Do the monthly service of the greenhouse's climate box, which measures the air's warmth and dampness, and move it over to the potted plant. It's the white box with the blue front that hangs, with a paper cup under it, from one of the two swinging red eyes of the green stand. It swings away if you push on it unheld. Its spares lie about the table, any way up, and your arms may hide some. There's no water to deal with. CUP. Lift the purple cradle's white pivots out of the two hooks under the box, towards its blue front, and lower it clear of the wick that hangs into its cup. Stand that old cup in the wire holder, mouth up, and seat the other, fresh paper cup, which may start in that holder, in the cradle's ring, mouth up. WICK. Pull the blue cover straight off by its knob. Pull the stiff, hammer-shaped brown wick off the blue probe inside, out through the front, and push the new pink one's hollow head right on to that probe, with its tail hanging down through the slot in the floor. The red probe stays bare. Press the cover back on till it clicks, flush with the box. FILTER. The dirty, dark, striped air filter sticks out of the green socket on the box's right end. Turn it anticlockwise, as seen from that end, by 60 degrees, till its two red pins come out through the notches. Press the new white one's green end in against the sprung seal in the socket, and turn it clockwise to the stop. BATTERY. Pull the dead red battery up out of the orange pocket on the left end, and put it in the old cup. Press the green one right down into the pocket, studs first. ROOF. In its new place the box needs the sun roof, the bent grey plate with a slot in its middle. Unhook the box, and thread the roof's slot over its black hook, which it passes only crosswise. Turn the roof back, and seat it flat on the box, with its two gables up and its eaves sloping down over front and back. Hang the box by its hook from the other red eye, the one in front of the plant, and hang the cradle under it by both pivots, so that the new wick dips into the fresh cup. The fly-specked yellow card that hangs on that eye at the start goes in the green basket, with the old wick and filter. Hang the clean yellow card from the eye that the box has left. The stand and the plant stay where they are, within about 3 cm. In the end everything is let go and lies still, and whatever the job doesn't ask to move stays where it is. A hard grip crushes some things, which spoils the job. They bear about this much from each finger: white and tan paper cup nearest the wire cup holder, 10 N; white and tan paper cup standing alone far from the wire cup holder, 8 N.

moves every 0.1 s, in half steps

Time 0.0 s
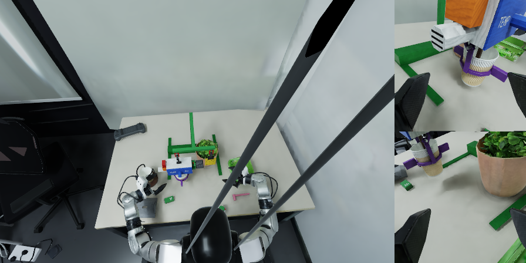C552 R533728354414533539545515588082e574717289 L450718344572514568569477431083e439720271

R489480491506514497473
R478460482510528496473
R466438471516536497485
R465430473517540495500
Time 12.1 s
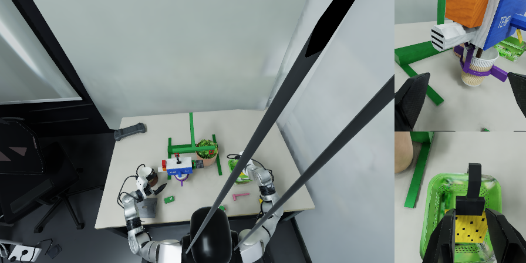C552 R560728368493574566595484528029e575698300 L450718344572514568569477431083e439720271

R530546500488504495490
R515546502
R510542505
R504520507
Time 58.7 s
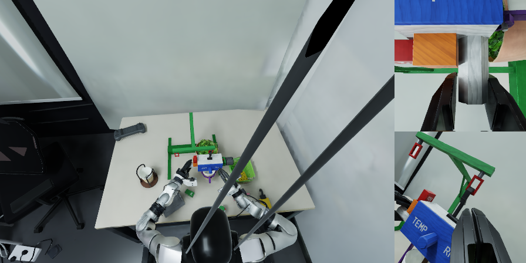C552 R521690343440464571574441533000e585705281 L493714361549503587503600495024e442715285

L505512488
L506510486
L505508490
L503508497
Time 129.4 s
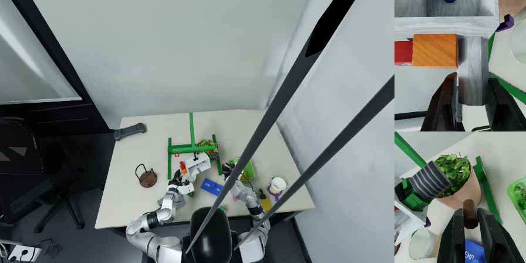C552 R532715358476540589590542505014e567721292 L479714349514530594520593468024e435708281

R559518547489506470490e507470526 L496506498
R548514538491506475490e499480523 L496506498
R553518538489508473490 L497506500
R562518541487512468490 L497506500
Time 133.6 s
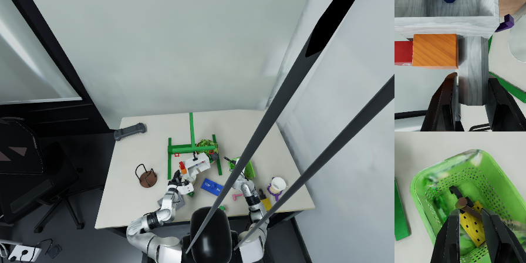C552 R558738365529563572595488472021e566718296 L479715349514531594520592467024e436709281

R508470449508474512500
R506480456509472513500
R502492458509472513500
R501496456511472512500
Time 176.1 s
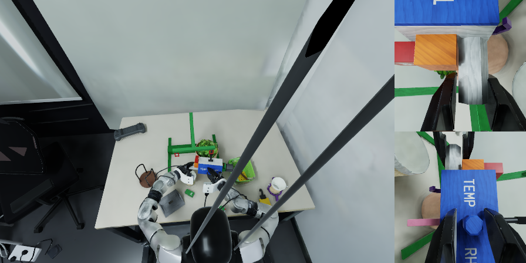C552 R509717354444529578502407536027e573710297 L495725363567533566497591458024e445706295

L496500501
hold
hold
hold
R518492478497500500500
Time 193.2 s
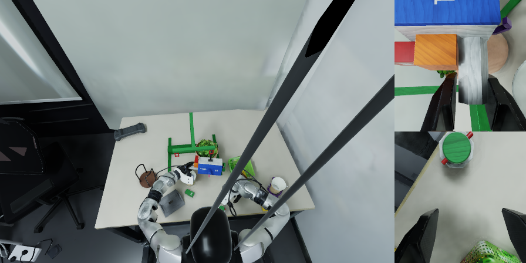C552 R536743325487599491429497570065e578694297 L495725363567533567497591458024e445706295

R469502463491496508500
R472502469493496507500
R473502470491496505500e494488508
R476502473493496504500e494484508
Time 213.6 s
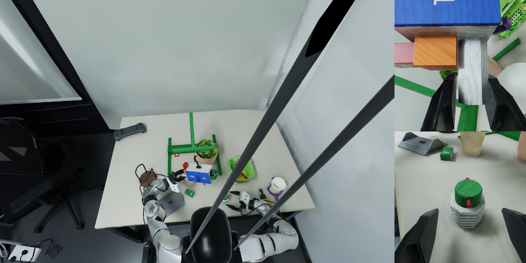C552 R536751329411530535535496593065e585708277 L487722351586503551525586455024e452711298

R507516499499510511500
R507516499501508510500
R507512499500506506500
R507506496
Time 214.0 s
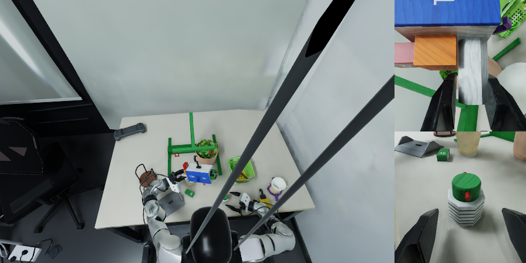C552 R536753329411526538539496592065e584711277 L487722351586503551525586455024e452711298

R506502495
R506502495
R505502493
R506502495
R503500497
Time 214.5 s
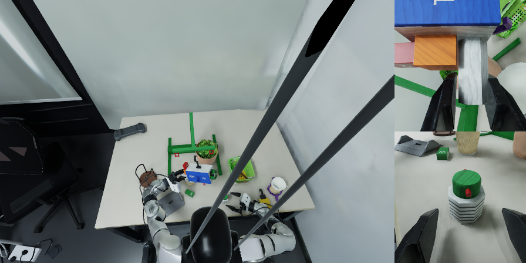C552 R537754329412526539539497592065e584711276 L487722351586503551525586455024e452711298

hold
hold
hold
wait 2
R484504503499496501500
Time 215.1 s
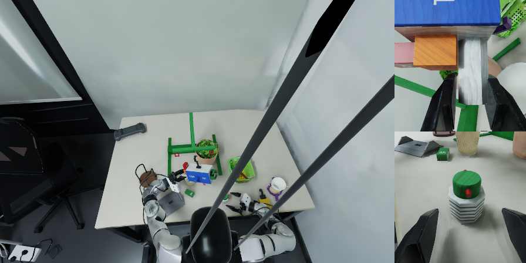C552 R537753329411526539539498592065e584711276 L487722351586502551525586455024e452711298

R473506506499494501500
R467508508499492501500
R474512504499494499500
R477512505
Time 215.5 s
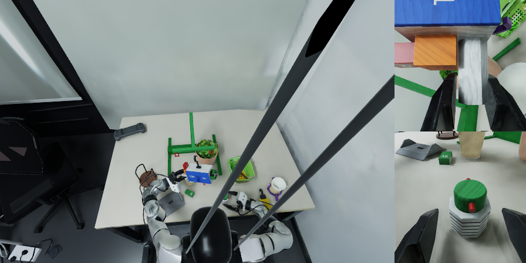C552 R532754330410524536536498593065e582713278 L487722351586502551525586455024e452711298

R480510505
R480510505
R481510506
R480508505
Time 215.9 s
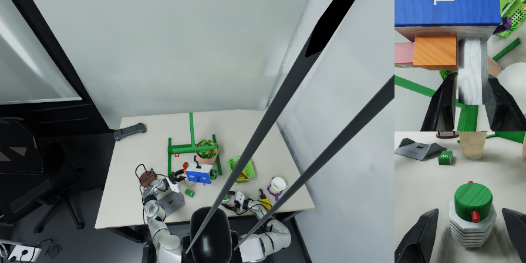C552 R530755331410525536536498593065e581714279 L487722351586502551525586455024e452711298

R483508505
R489506502
R490504501
R494504500500496500460
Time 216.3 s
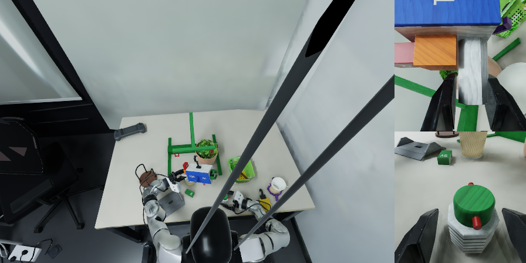C552 R528755332410525536537498593059e581715280 L487722351586502551525586455024e452711298

R494504500500496500460
R494502500500498500460
R494500500500498500461
R494500500500498500461
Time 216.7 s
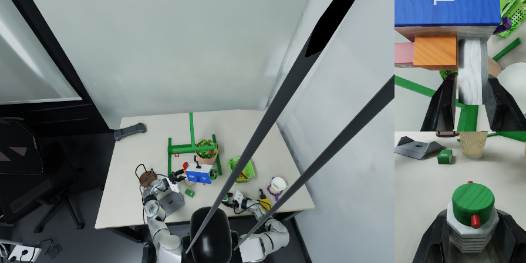C552 R528756332410525535536498593040e580715280 L487722351586502551525586455024e452711298

R496500498500498500461
hold
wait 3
R499476501499500496490 L474490489504500507490
R499450501496500493490 L449480476506500516490
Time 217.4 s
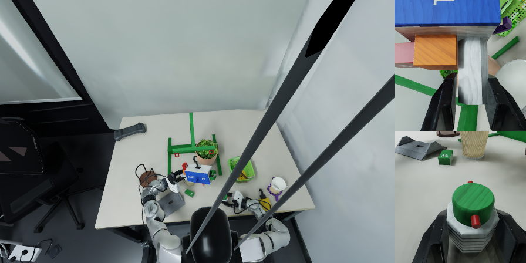C552 R528754332410527534535498594040e581713280 L483721349585505552522587455024e450711296

R497444500495500491490 L443474476508500517490
R494464503491502487490 L450472472508502517490
R496482504488502478490 L452474468508502517490
R498494504489502475490 L444478467507498520490
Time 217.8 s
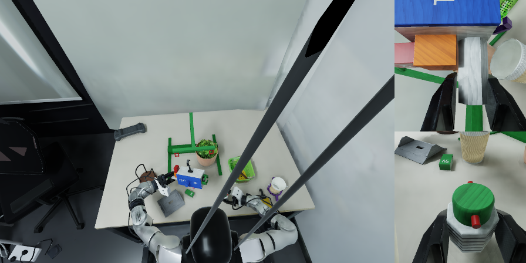C552 R527748332413538533534498594040e585704281 L473718344584514553511590458024e440707289

R500502500487502474490 L448478463506498522490
R500506503486504472490 L447476462506496522490
R503506503487504474490 L447480465505496520490
R503506503486504472490 L451476461506500519490
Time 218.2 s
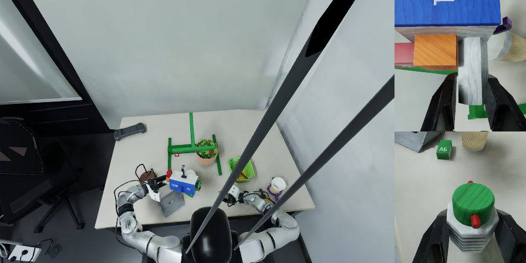C552 R527749333421553530535499594040e585699284 L464715337581524554499592461024e433701281

R504506502484502471490 L450474454507502520490
R506504503486502472490 L448472455506500519490
R507508502485504468490 L473484473504500510490
R506508503483504464490 L489488491e496506490
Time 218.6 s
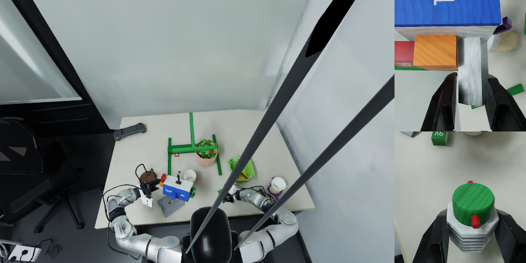C552 R527749333432568526535500594040e584696288 L457713331579531554490592463024e430696277

R503508503481504461490 L496496498e500512494
R504510499479504459490 L496490504
R507512499478504458490 L496490504
R508510500480504456490 L494496503
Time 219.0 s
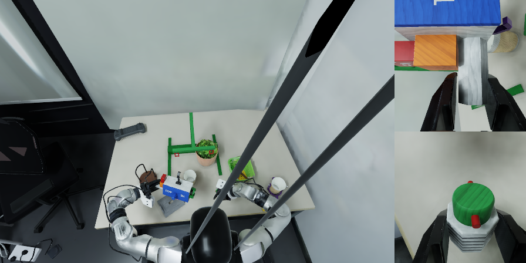C552 R526750333450585517534501594040e578695297 L457712331579530554490593463024e430698276

R511510503480506456490 L496498501
R515508505481508455490 L496500501
R512506505480506456490
R514506506480506456490
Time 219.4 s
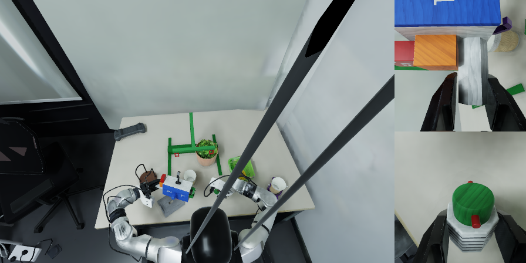C552 R526752333473596507534503594040e567693306 L457712331578530554490593464024e430698276

R512504508481508458490
R512504508482508457490
R514502509485508457490
R514502512485506457490
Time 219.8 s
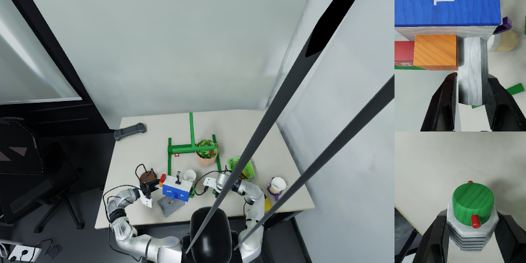C552 R526753333497600496535505593040e553691312 L457712331578530555490593463024e430698276

R515508513485506457490
R515514513485506457490
R516520515493508468490 Le501514499
R519518518501508483490e459502497 Le501514499
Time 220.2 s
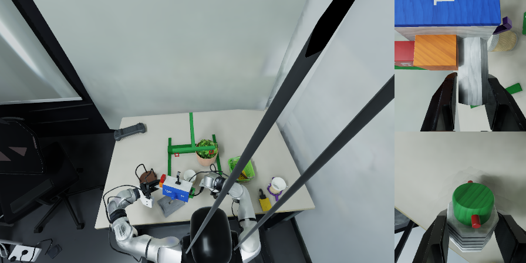C552 R526757333517598486537506593040e538690314 L457713331578530555491592462024e430698276

R516512518505506493490e483500499 L501494501
R507512510 L501492501
R502512511
R504512510
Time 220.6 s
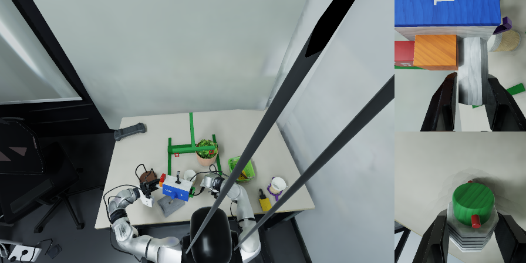C552 R527759334519597486538506592040e536691313 L457712331578529555491593464024e431699276

R504512510503502497490
R504504510
R507502510504502496490
R507502510504500496514
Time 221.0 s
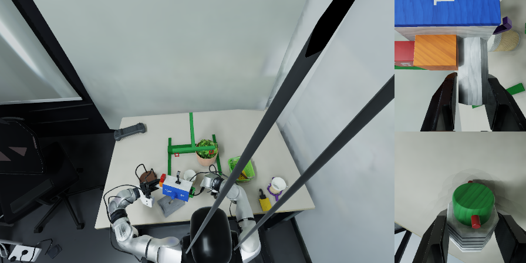C552 R527760333519597485539506592040e536692313 L457712331578530555490593464024e431699276

R507502510504500496513
R507502510504500496511
R508500512
R504500507
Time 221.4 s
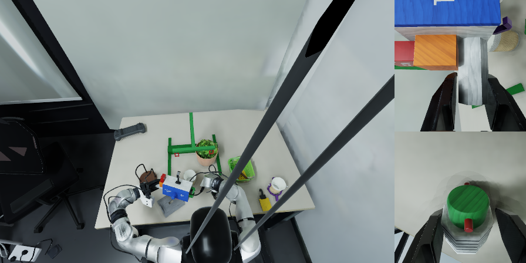C552 R528761334520597487539505592051e535693313 L457712331578530555491593463024e431699276

R503498503
R503498503
hold
hold
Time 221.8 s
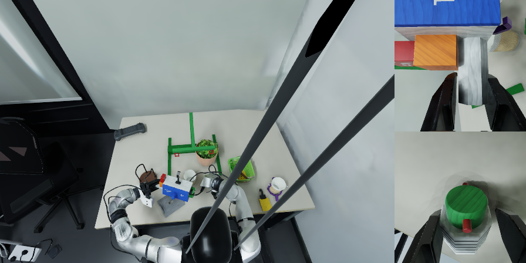C552 R528761335521597487539504592051e535692313 L457712331578530555491593463024e431699276

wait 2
R497486503
R493472504
R490462504
R489460502
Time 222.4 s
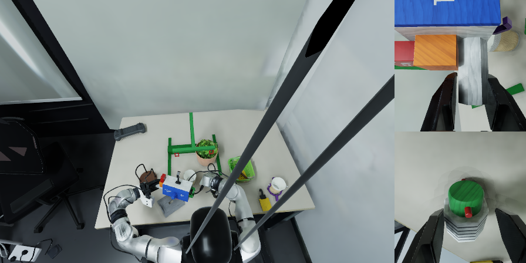C552 R527757336521597488538503592051e534690313 L457712331578530555491593463024e431699276

R496466501501500507500
R500470500504500513500
R502478496505500520500
R496484496507496523500
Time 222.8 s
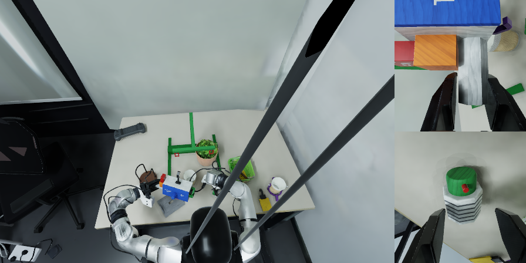C552 R529752337515598491539503592051e541686314 L457712331578530555491593463024e431699276

R493488495507496526500
R490492495509496527500e553480496
R487492498514496533515e566482489
R486492496516496539515
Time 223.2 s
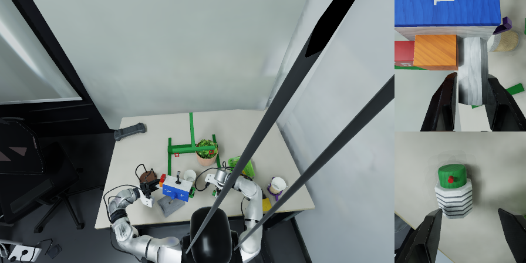C552 R531751337500600498539501592061e552684312 L457712331578530555491593463024e431699276

R486492494520496544509
R478490493522496548500
R479490492522496548500
R476488492520496549500
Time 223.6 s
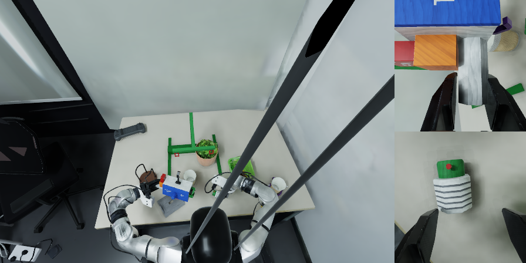C552 R532752336477597509541501591066e568685306 L457712331578530555491593463024e431699276

R479486492520494549500
R479484492522494548500
R482486492523492549500
R482488492522492548500
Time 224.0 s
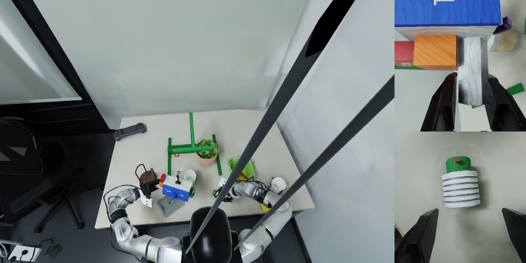C552 R532752334454587518541502591066e578687297 L457712331578530555491593463024e431699276

R482486500518492535500
R483486505517494528500
R488490505514496525500
R496496504513500526500
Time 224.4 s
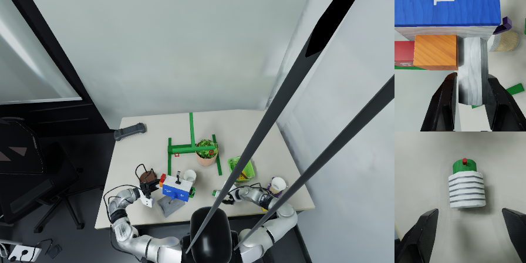C552 R531753333441577523538502592066e582689292 L457712331578530555491593463024e431699276

R495496507513500526500
R497494508510500518500
R497490508507500510500
R496490504
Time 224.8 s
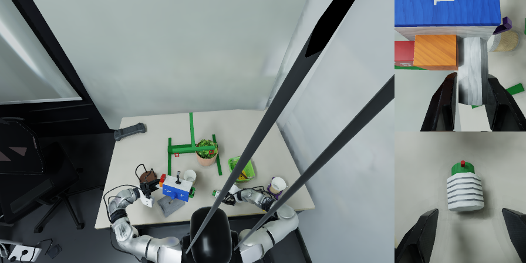C552 R531753333434571526538501593066e583691291 L457712331578530555491593463024e431699276

R497492503
R496492501
R497492500
R497494503
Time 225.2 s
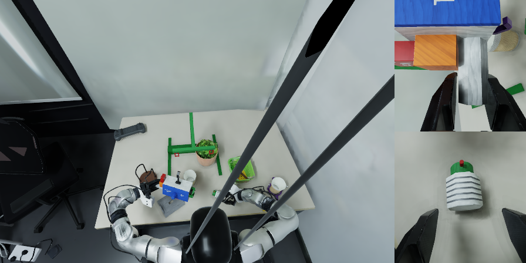C552 R532753334434571527538501592066e583691291 L457712331578530555491593463024e431699276

R497494503
R496496501
R497498500
hold
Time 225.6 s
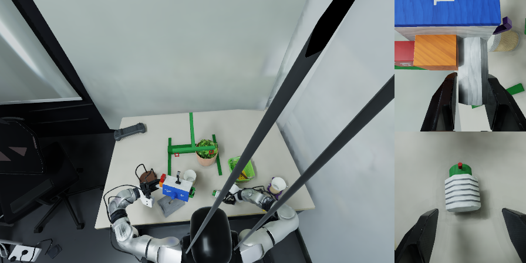C552 R531752334434570527538500592066e583691291 L457712331578530555491593463024e431699276

hold
R486510499501496501500
R476518500503492503500
R474522502503490503500
R486520505503492500500
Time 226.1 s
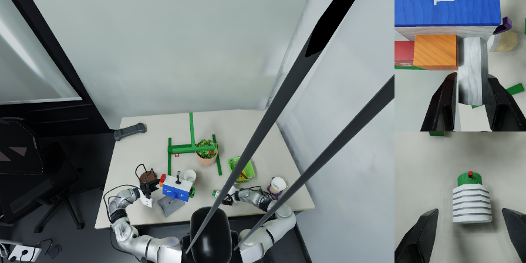C552 R527754334431568524534501594066e582694292 L457712331578530555491593463024e431699276

R490518504
R491518502
R493518504
R493516504
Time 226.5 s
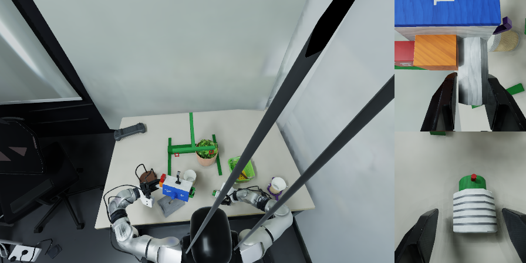C552 R524757334430567523532501595066e580696294 L457712331578530555491593463024e431699276

R493516504
R494516503
R497512503
R501508501
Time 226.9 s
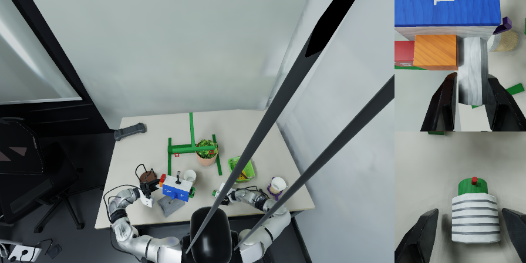C552 R523758335430567523533501594066e579697295 L457712331578530555491593463024e431699276

R503506500501500499460
R503504500501500499460
R503504500501500499460
R503504500500500497460
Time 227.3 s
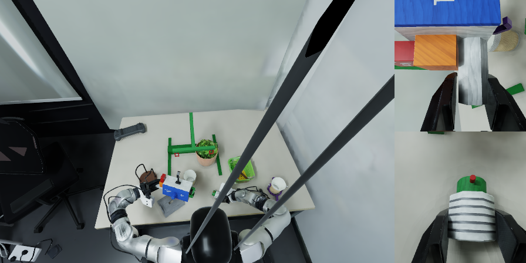C552 R523758335430567524533501594041e579698295 L457712331578530555491593463024e431699276

R503504500500500497460
R503504500500500497460
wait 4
R499472499501500499490
R494442500503500500490
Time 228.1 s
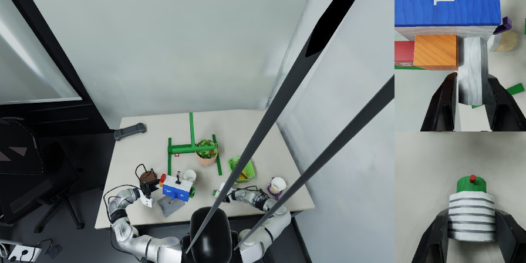C552 R524757335432569525533499594041e580696295 L457712331578530555491593463024e431699276

R490438495
R466434495515496505490
R453430496530496503490
R456440496527496503490
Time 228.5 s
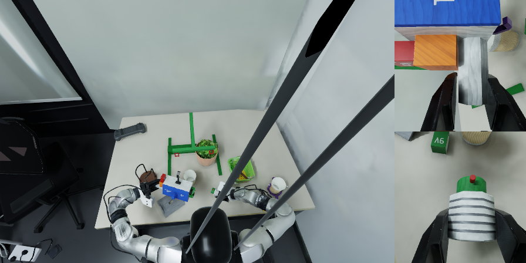C552 R520747335433567531532489594041e581691294 L457712331578530555491593463024e431699276

R453442496528494501490
R449440497534494499490
R445434496538494501490 L502516520497498508490
R451444493533494500490 L504530537494494514490
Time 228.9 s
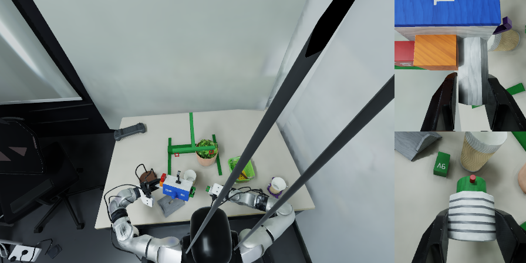C552 R513738335434562542530471591041e580689295 L458713333578531555490592463024e431700277

R458454495525494501490 L503540545491492519490e518522532
R466462495521494502490 L498534537491492517490e516518526
R469466496518496502490 L497524532491496514490
R472468496517496504490 L494518527492498512490
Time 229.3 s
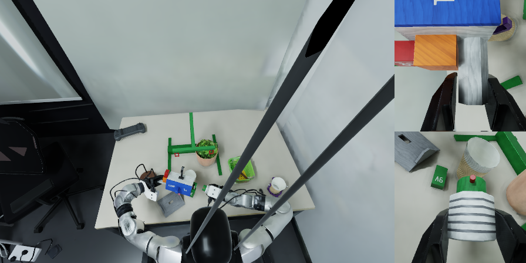C552 R509733334434558548528460587041e578688297 L458718340573539556484589458024e434703283

R472468496514494504490 L499520520490500509490
R478472496511496503490 L499524511488502511490
R478474496511496503490 L499520511490502509490
R479476495510496502490 L501514513493502507490
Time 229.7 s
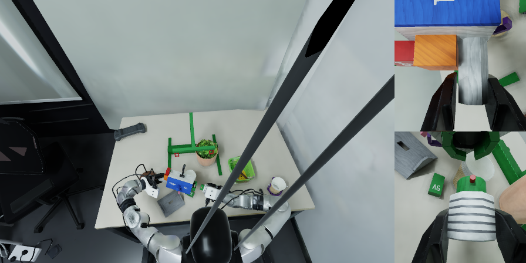C552 R506730334434555551527453584041e577688299 L458721342571546553479586454024e438702289

R480476496510496502490 L499514511493500507490
R480476496508496503490 L501514510493502507490
R483482496507496505490 L500512506494502505490
R488486495504498504490 L501510501496504504490
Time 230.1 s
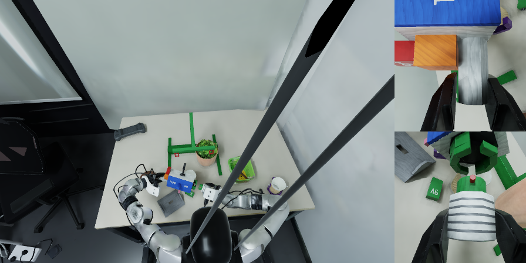C552 R505729334434553553526450583041e576688300 L458722344570549553479584451024e441700293

R489488497
R492490497 L504500502500506503490
R492488497501496504490 L504500502500506503490
R490488498501496504490 L503500500500506503490
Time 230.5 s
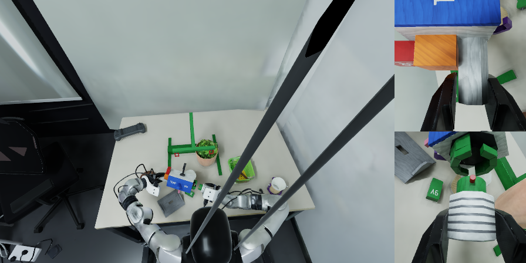C552 R504728334434553553526450583041e576688300 L458722344569549553478584450024e441700293

R493490498 L501502501
R496494498
R499496499
hold
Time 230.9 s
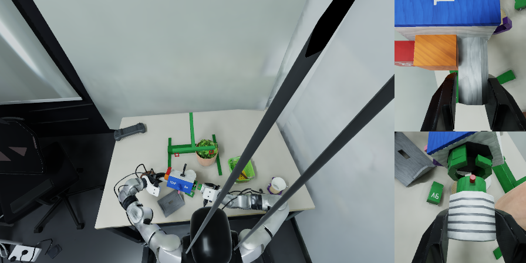C552 R503727334432552552526450583041e576688300 L458723344569550552477584450024e441700293

hold
hold
hold
R496500501496498498490 L500498500500500500490
R490500501492494497490
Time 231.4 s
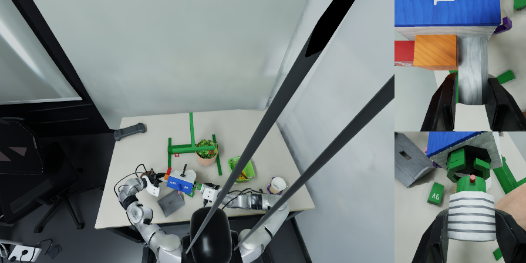C552 R503727333432552551524451583041e576687300 L459723344569551551476583451024e441700293

R494502503492496497490
R498504504
R501504501
hold
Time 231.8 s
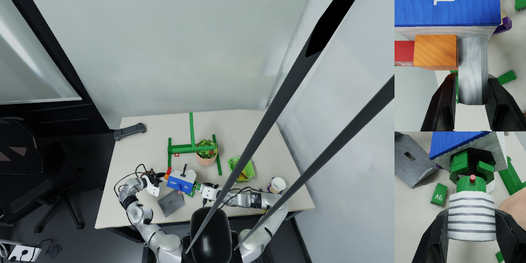C552 R502727333431554548522453585041e575687301 L459722344570550551476584451024e441700293

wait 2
R494500503501502499490
R489500502500504497490
R489498502
R491498505
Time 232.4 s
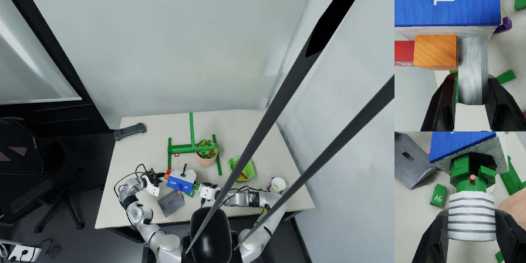C552 R501727334433555549523452585040e573687303 L458722344569551551476583450024e441700293

R487498504
R487498504
R487498504
R487498504
